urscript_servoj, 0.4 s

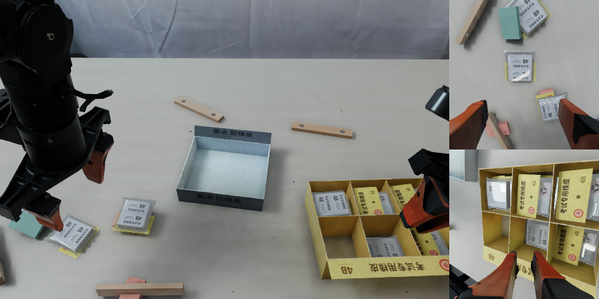R joints -10 95 -50 35 62 -35, 263 -232 93, 0 50 -87, 4 -87 -50, 18. L joints -17 100 -67 2 64 -93, 287 183 98, 1 7 -100, 93 -36 -2, 74. Camera -11 -12 476, 71 2 -71, 2 -100 -1
servoj([-0.1735, 1.6613, -0.8664, 0.6143, 1.0822, -0.6058]) # right
rq_move(210) # right
servoj([-0.2966, 1.7381, -1.1767, 0.0370, 1.1255, -1.6258]) # left
rq_move(65) # left

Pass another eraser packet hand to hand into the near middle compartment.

servoj([-0.1736, 1.6612, -0.8665, 0.6143, 1.0822, -0.6048]) # right
rq_move(209) # right
servoj([-0.2458, 1.7881, -1.0223, 0.0740, 0.9174, -1.5819]) # left
rq_move(86) # left
